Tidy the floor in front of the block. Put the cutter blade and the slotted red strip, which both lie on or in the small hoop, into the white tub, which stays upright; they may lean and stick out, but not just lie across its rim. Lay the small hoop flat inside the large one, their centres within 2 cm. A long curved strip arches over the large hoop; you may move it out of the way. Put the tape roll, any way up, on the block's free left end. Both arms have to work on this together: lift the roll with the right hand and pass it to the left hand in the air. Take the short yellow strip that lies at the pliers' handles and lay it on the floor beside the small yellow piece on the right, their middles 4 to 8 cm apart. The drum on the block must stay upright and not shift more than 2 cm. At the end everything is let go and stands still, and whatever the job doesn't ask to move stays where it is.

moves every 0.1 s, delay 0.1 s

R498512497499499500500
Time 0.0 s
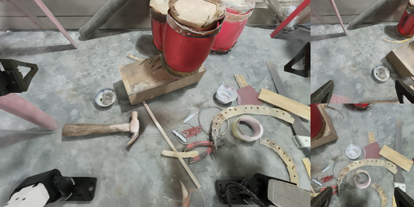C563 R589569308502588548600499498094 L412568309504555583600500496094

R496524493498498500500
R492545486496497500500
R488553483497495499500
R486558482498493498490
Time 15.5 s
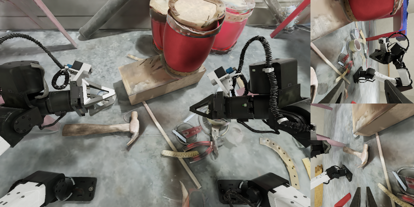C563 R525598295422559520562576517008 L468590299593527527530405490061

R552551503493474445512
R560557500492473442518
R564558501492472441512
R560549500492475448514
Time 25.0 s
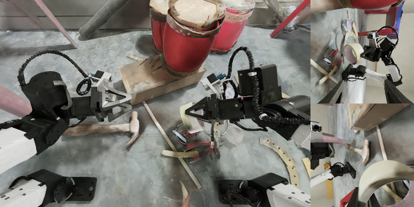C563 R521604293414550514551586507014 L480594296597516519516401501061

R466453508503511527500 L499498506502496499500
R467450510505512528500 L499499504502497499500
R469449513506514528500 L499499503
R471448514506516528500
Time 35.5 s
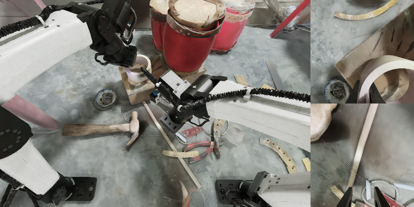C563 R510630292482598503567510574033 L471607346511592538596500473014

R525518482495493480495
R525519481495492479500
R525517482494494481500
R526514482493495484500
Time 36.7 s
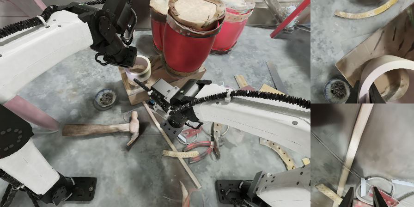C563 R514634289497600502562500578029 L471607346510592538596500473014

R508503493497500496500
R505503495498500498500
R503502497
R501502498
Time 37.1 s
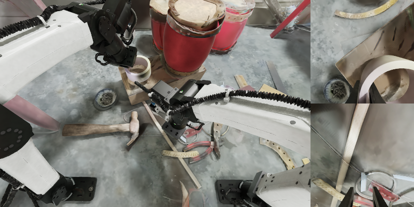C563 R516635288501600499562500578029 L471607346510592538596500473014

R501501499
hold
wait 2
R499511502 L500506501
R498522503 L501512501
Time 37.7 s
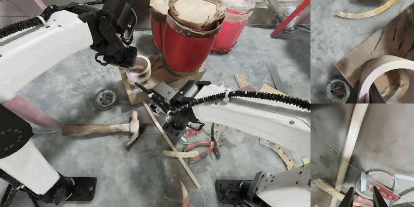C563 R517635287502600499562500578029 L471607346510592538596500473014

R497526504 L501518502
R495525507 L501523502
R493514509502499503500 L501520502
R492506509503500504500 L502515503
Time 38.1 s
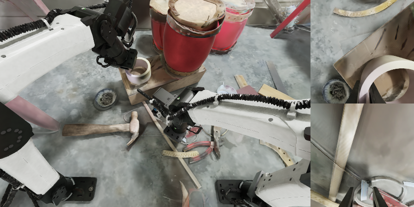C563 R519642286504600496562500579029 L471610345510592537596501473014

R492502508503500504500 L502510504501500500535
R494501507502500503500 L501509503501500500535
R495501506502500503494 L500493501500500500520
R495501506502500503494 L500477501
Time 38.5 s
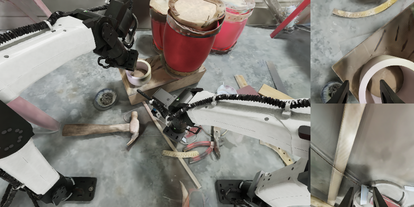C563 R518643286504600497561500579027 L471611346510592539596500473048

R495501505502500503488 L486463482
R496501503501500502490 L470456461
R497501502501500502490 L452464434496500502500
R497501502501500502494 L443463420497501502500
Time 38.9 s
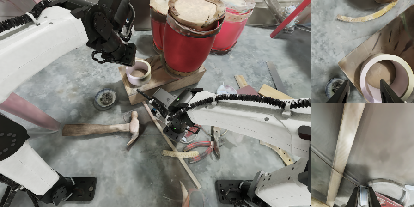C563 R518643287503600498561499579015 L469602343511591540596500473048

R497501502501500502494 L445470429
R497501502501500502495 L453479441497501501500
R498489501 L471495462495501501500
R498477501 L484506475493502501500
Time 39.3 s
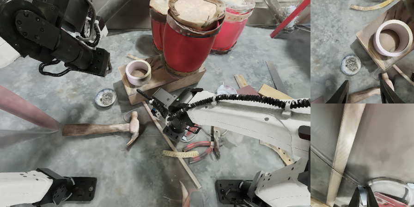C563 R518643287503600498561499579011 L454589325510589544597501475048

R498465501 L492509483493502501500
R498455501 L495508486494502500500
R500459499 L495507487495501500500
R504469496 L495507487495501500500
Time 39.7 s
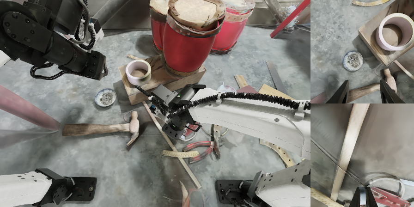C563 R516638288501600501561499580009 L453590322509590542597502474048

R507480493 L495505489496501500500
R506484494497501498500 L497500492
R505484495 L498497495
R504484496 L500497497
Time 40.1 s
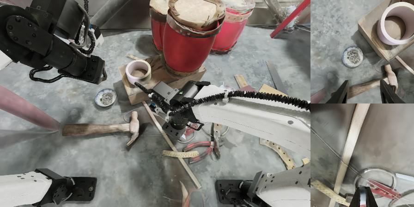C563 R516635288501600500561499580009 L452592320509592538596502473048

R503487497
R503490497
R502495497
R501498498
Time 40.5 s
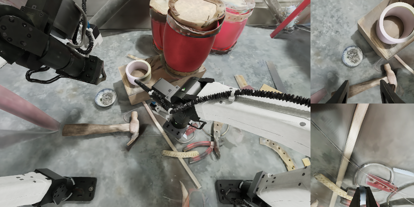C563 R517632288501600500561499579009 L451591319510592539596501473048

hold
hold
hold
hold
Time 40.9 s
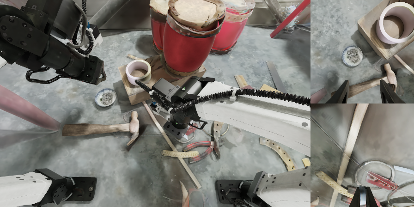C563 R517632287502600499561500579009 L451591319510592538596501473048

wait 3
R508497508504502503500
R517494515507504505500
R529490524510506508500
R537491528513507509500
R539493532514506509500
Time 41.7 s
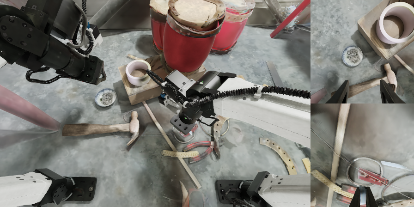C563 R524627292495600505567499574009 L451591319510592538596501473048

R538494533515505510500
R536494535516504510500
R534494536516503510500
R533494537516503510500
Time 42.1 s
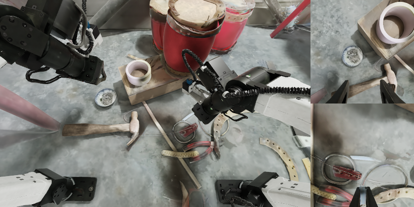C563 R541622303487597521578497563009 L451591319510592538596501473048

R532494538516503510500
R532495538516503511500
R531495539517502511500
R531495540517502511500
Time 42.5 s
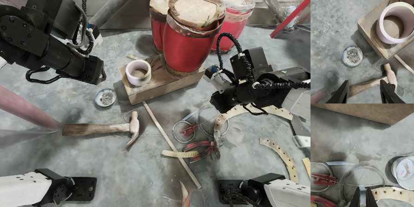C563 R555620314481592535585498553009 L451591319510592538596501473048

R530495541518502510500
R530496542518503510500
R530500543517503509500
R527505540514502508500
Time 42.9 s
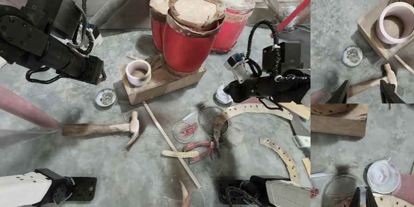C563 R568616325476583551590499543009 L451591319510592538596501473048

R523508536512501507500
R511505527510499505500
R502502520509497502500
R496501514507496501500
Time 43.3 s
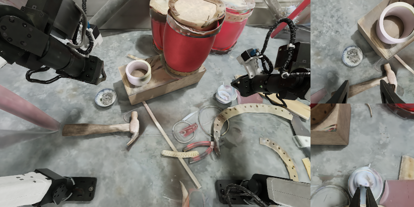C563 R575618331475579557592502538009 L451591319510592538596501473048

R496502511505496500500
R496504509504496500500
R497505509504496500500
R498505507503497500500
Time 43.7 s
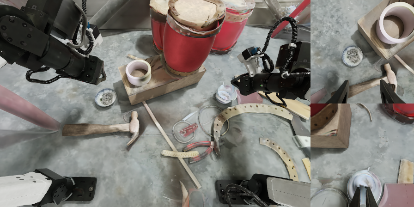C563 R575617333473576559592502540009 L451591319510592538596501473048

R498503505502498499500
R499503502
R499503500
R499504498
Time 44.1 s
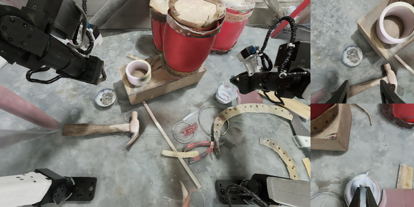C563 R575617335472575560591500541009 L451591319510592538596501473048

R499504497
R499502498
hold
hold
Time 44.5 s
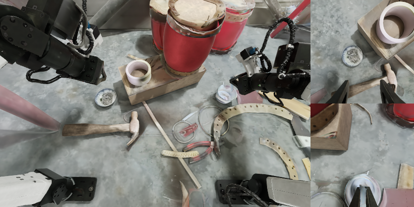C563 R574618335472575560591500542009 L451591319510592538596501473048

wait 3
R500510499
R500519500
R500529500
R501532502
R502525504503501500500
R503517507505501500500
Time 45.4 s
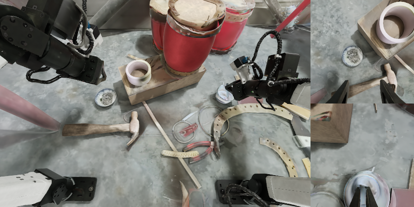C563 R574628333471578556591503542009 L451591319510592538596501473048

R503506509505501499500
R503499509505501499500
R502496507504501500500
R502496505503501500500
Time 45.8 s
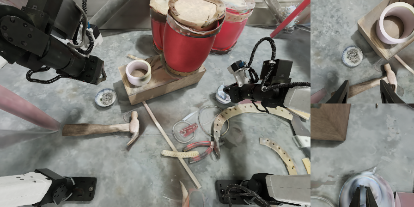C563 R574632334472576558591501542009 L451591319510592538596501473048

R502498503502501500515
R502498502502501500515
R501499502501501500511
hold
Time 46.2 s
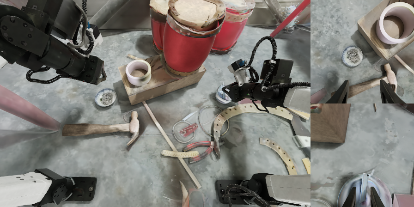C563 R574631334472575559591501542023 L451591319510592538596501473048

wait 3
R501486499
R500472498499502500500
R489470485491516503500
R479467476486530505500
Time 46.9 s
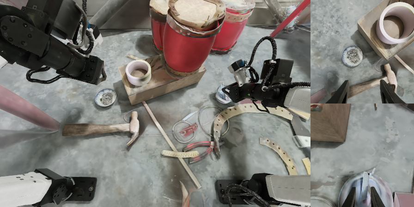C563 R573629333473577558592502540023 L451591319510592538596501473048

R470478464479541506500
R473493457474550507500
R479504453471556507506
R482508450470559506506
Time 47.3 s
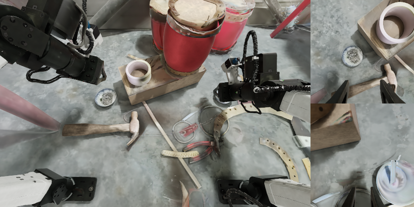C563 R559625324482585549598514512024 L451591319510592538596501473048

R482508449471560505507
R481510448471560504505
R479517445469560503508
R478519442468560502506
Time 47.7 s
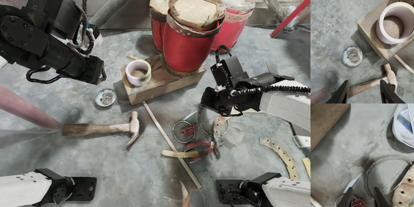C563 R547629311493596529590518461033 L451591319510592538596501473048

R483516449473552500506
R486511455477545500500
R494503469484531500500
R500498480489520499500
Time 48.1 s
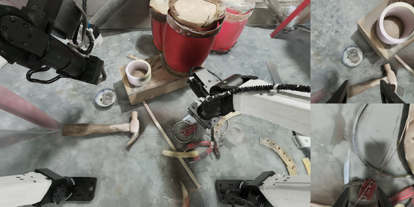C563 R539636297497600505560506420040 L451591319510592538596501473048

R503495488493511498500
R504495490494506497500
R505495491494503497500
R505495491495502497500
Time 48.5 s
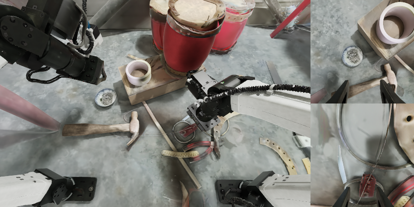C563 R538636296497600504553505415040 L451591319510592538596501473048

R505496490495501497500
R506498490495501497500
R505499492496500497500
R503499495
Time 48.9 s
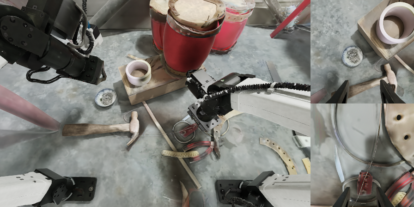C563 R539635294499600500551501414040 L451591319510592538596501473048

R501500497
hold
hold
hold
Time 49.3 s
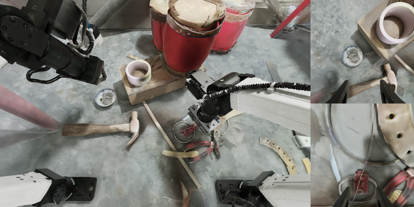C563 R540635293500600499552499414040 L451591319510592538596501473048

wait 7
R499512505
R498524509
R498528509
R499527507
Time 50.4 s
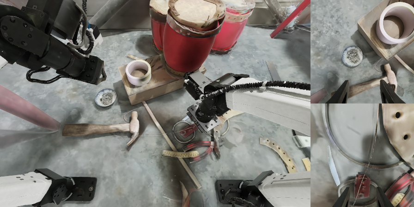C563 R539639294501600497552497414040 L451591319510592538596501473048

R502518503
R503512501
R503507500
R504506498
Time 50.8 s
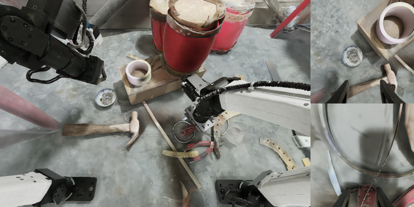C563 R538643296500600499552499414040 L451591319510592538596501473048

R505506497501500500496
R506507496
R504504498501500500488
R501500501501500500490
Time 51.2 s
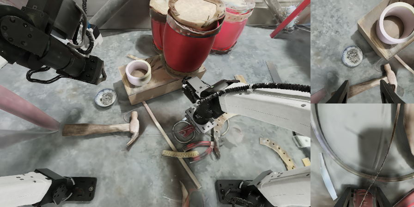C563 R539644295500600498552499414035 L451591319510592538596501473048

R502499500501500500489
R502499500501500500494
R502499500501500500490
R502499499501500500491
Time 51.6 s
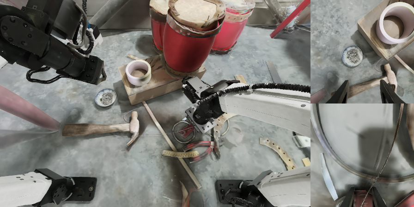C563 R539644295500600499552499414026 L451591319510592538596501473048

R502487499501500500491
R502475498
R503464498
R502456499
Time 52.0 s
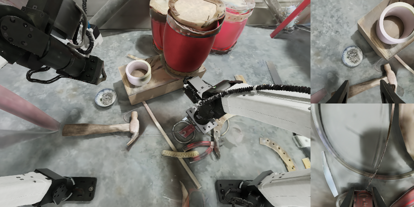C563 R539641294499600500552500414026 L451591319510592538596501473048

R501465501
R502478499
R504489496497500498490
R503492498
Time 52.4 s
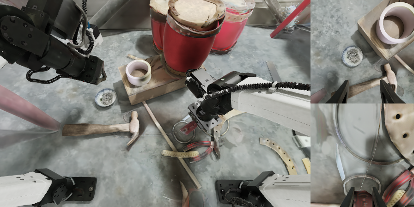C563 R539634294499600500552500414026 L451591319510592538596501473048

R501493501
R500495502
R500498501
hold
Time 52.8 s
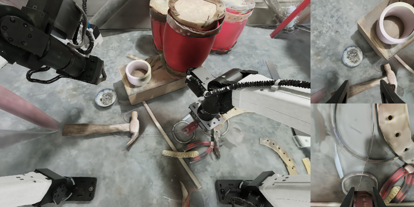C563 R539632294500600498552499414026 L451591319510592538596501473048

hold
R499500502
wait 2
R508494511506494498490
R516489520510488495490
R526482532516480492490
